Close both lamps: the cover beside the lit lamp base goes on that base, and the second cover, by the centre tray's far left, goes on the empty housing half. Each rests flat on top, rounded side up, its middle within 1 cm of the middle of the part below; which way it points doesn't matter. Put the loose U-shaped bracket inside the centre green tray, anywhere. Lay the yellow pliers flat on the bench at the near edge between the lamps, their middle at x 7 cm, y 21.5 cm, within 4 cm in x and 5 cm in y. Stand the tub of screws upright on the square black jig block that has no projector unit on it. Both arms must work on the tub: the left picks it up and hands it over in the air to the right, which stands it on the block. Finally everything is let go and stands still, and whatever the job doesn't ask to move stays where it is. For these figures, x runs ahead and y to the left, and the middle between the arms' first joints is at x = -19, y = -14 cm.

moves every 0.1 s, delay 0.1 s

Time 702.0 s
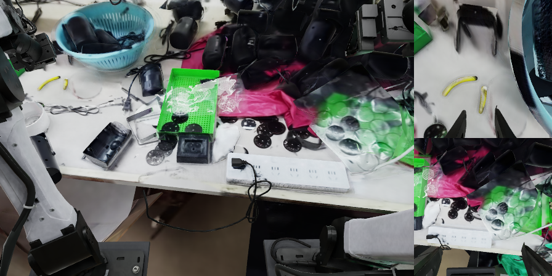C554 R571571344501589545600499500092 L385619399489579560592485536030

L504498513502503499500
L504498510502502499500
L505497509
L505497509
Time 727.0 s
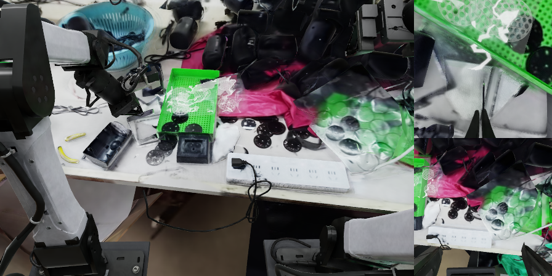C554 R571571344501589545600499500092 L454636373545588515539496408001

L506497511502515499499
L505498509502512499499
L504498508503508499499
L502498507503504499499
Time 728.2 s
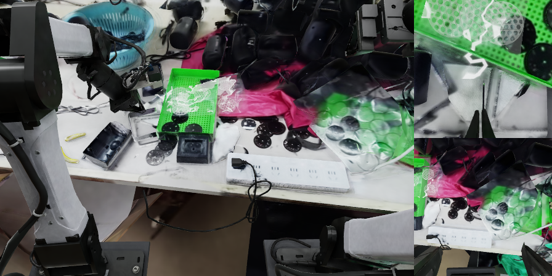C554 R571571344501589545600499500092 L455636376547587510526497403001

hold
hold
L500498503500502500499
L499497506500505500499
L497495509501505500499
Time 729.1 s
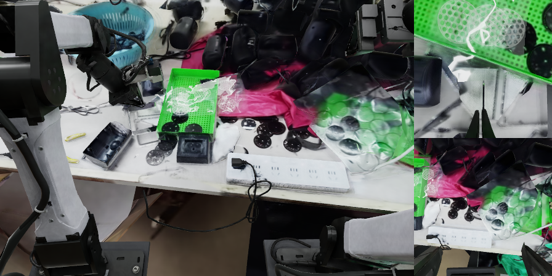C554 R571571344501589545600499500092 L455631379548588507521497402001

L490471505501495500499
L495464501499492501499
L499456499499489502499
L504461496498483505499
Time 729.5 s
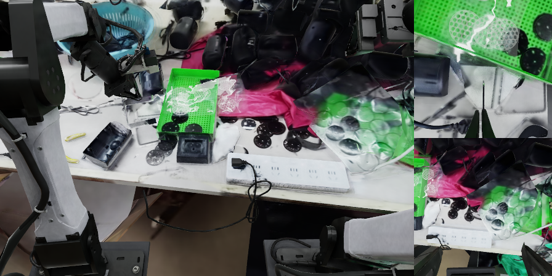C554 R571571344501589545600499500092 L454625378548588505525492404001

L507467494498479508499
L511477491495476509499
L512486486491474509499
L509494483489473510499
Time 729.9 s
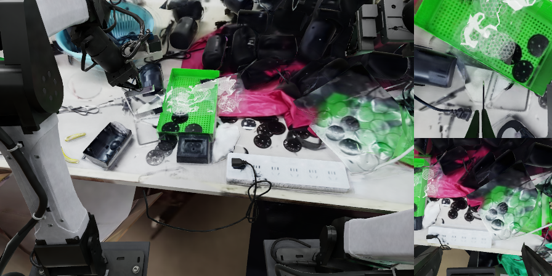C554 R571571344501589545600499500092 L457617377540591510543491410001

L507496481489472510499
L506495481490472510499
L506493482490472510499
L506493483491472511499
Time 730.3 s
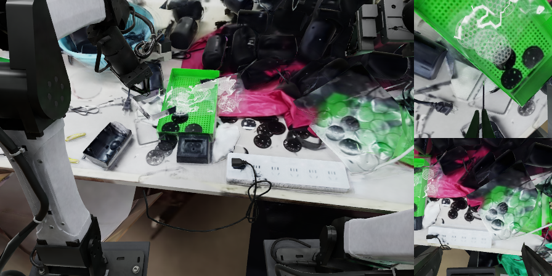C554 R571571344501589545600499500092 L461618372530595506563485424001

L506492485492472511499
L506490488493472511499
L506489491494472511499
L506490493495472511499
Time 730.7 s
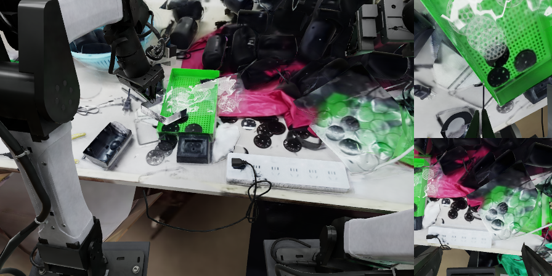C554 R571571344501589545600499500092 L465617365519598499582484446001

L507494492494472511499
L507498491493472512499
L508500491492472512499
L508503491492473512499
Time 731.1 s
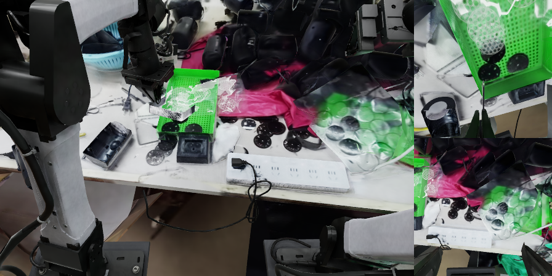C554 R571571344501589545600499500092 L469615361511599493593487466001

L508505492493473511499
L506514494494477510499
L503521496496481509499
L499524499498487507499
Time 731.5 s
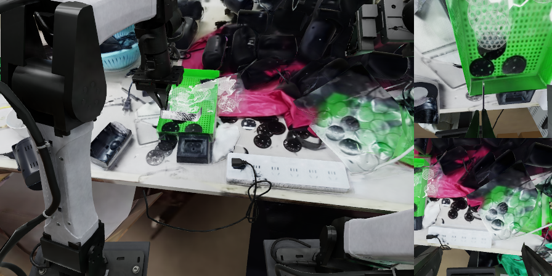C554 R571571344501589545600499500092 L472619358506599486599492487001

L495526500499492506499
L495525499502495505499
L495523499506497505499
L495517500509498504499
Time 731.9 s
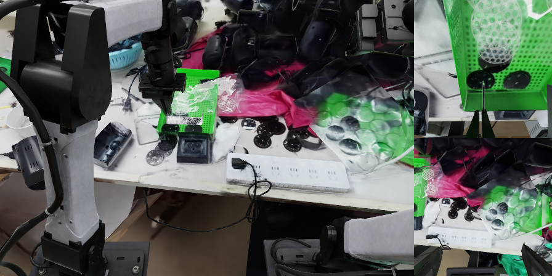C554 R571571344501589545600499500092 L473627360506599490599493493001

L495508500512499504499
L495497504515499503499
L495493505515498503499
L494496503517498503499
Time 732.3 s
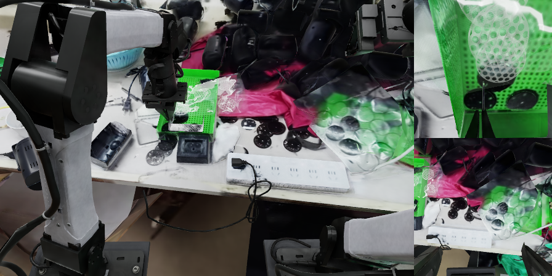C554 R571571344501589545600499500092 L473631362507600503599494492001

L494499501520498503499
L493498498522498504499
L493499496523497504499
L491501494523497504499
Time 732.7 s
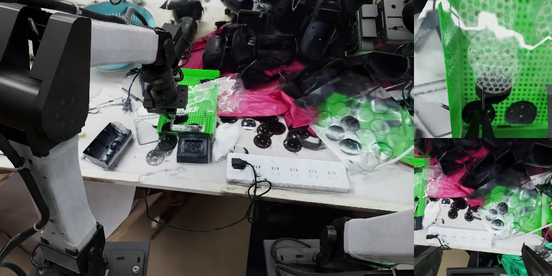C554 R571571344501589545600499500092 L474633364509596527599494490001

L490502493522496504499
L489500492514496504499
L489499492507496504499
L490498494503496504499
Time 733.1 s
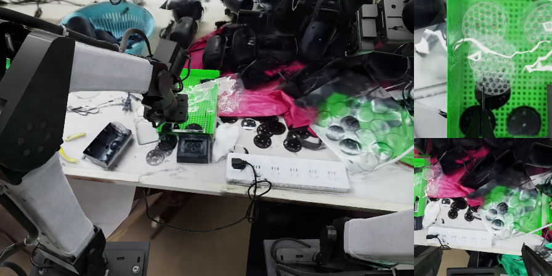C554 R571571344501589545600499500092 L474634363508590544599496489001

L492498495502497503499
L493498496502497503499
L493498495502497503499
L494498497502498502499
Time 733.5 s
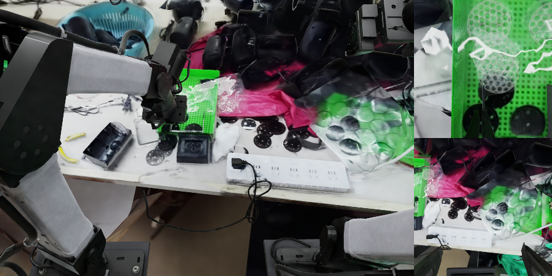C554 R571571344501589545600499500092 L473634362506589544600498491001

L496498499
L498498501
L499498501
hold
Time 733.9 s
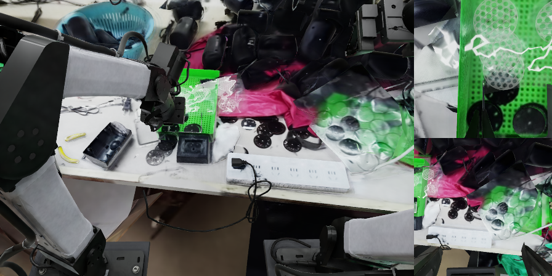C554 R571571344501589545600499500092 L472633362504589545600499492001

hold
hold
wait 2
L501500500500500500514
L501500500500500500509
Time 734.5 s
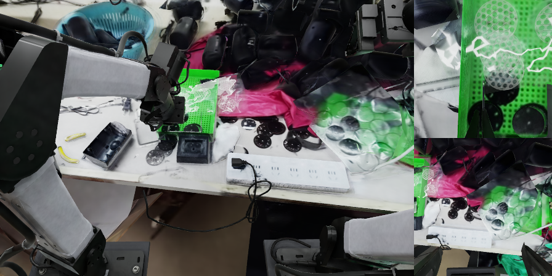C554 R571571344501589545600499500092 L472633362504589546600499492005

hold
hold
hold
hold
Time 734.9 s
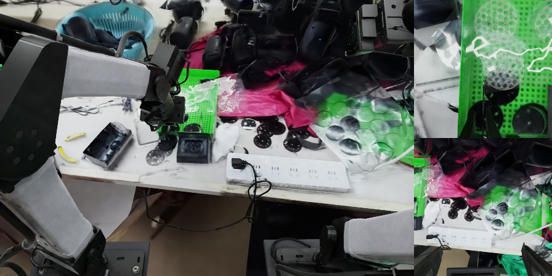C554 R571571344501589545600499500092 L472632362505588546600499492010

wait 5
L500493501502500499500
L500486501504500498500
L499471502508499496500
L497460502511499495500
L489461517513496494515
L482468530513493494514
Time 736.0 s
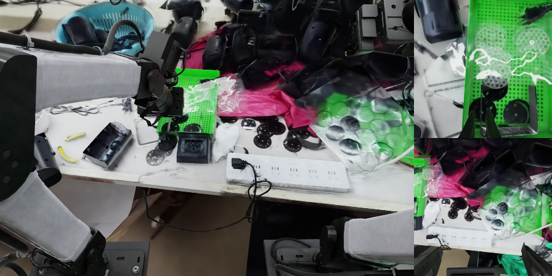C554 R571571344501589545600499500092 L472620365509580559600494493021

L477483538509490496526
L477488542507490496519
L481493542506491497509
L480498541504491497519
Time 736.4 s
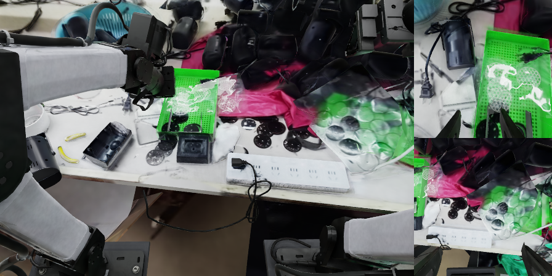C554 R571571344501589545600499500092 L466615375506574567600491501042

L480498541504491497519
L480497540505491497508
L485499528503493498500
L486500524502494498513
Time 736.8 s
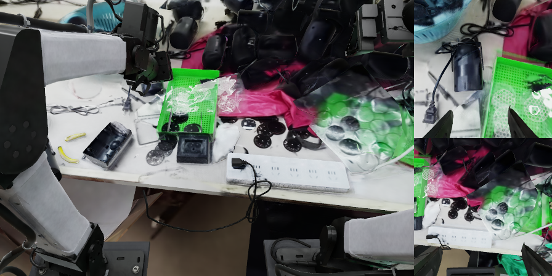C554 R571571344501589545600499500092 L462614386503570571599488509061

L486500523502495498513
L485500524503494498507
L486501521502495499500
L489502518501496499500
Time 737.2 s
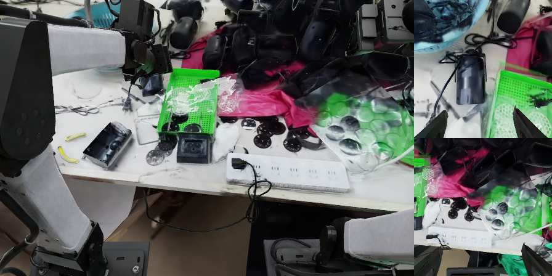C554 R571571344501589545600499500092 L460613390501568573598485512074

L489502516501496499500
L489502515501496499506
L489502515501496499506
L488502516501496500500
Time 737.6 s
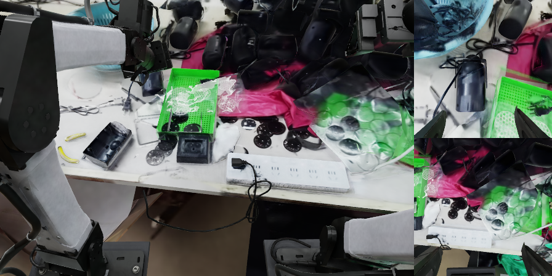C554 R571571344501589545600499500092 L459613393500567574598484514079

L488502516501496500500
L489502513500497500500
L490503510
L491503508
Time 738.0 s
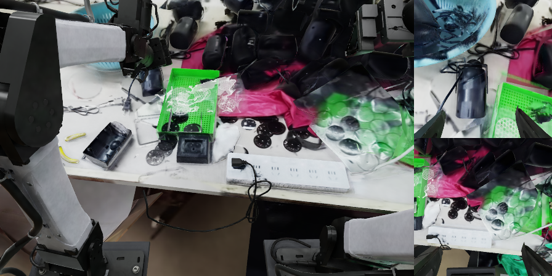C554 R571571344501589545600499500092 L458612395499566575597484515079

L492505507
L492505507
L492505507
L494504505
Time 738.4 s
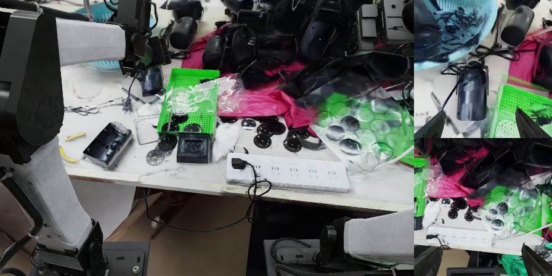C554 R571571344501589545600499500092 L457613396498566575597484516079

L497502503
hold
hold
hold
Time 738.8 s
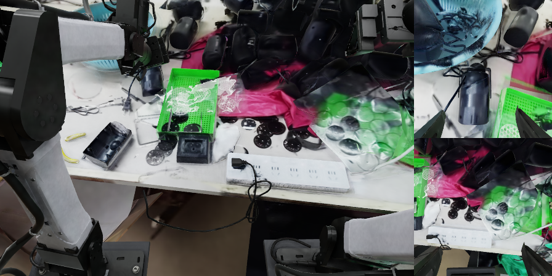C554 R571571344501589545600499500092 L456613397498566575597484517079

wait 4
L499504504
L499508507
L497517514498500500500
L497522519497500501500
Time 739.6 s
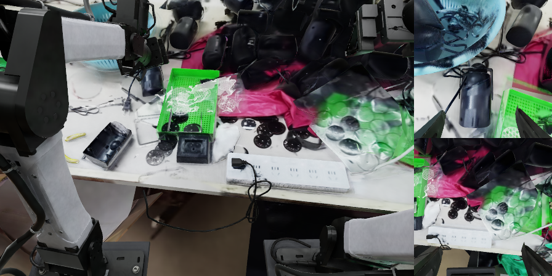C554 R571571344501589545600499500092 L455617400497568573597485519079

L497526518496500501500
L498528513495501501500
L500518507497501501500
L501516504496502501500
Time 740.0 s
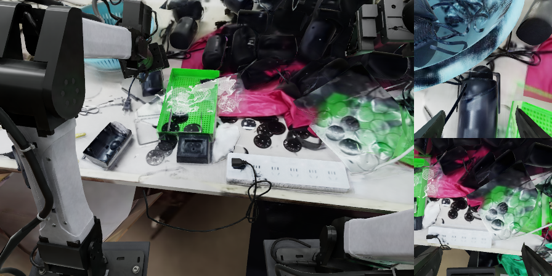C554 R571571344501589545600499500092 L454626404495572570597486521079

L502515502497502501500
L502516501497502501500
L501517499496502501500
L501514500497502500500
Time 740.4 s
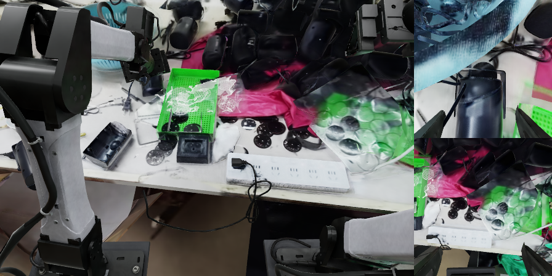C554 R571571344501589545600499500092 L454630404495574567597488521079

L501511501
L502510500498502501500
L502508500
L502508501498502501500
